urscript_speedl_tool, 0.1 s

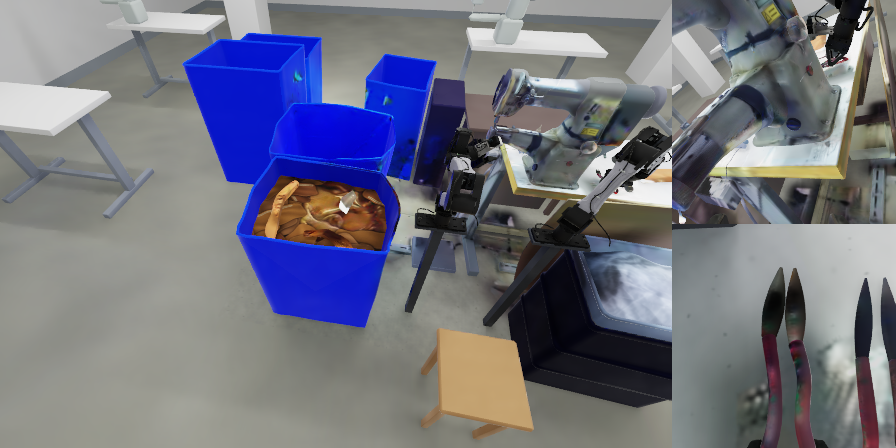R 1228 910 1070, 13 77 62, 98 1 -20, 23. L 628 724 1033, 96 13 25, 17 47 -87, 49. Camera 951, 0 74 67, 100 1 0

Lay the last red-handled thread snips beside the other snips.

speedl(in_tool([-0.016, 0.000, 0.018, 0.00, 0.00, 0.00]), a=5) # right
rq_move(206) # right
speedl(in_tool([0.000, 0.000, 0.000, 0.00, 0.00, 0.00]), a=5) # left
rq_move(116) # left
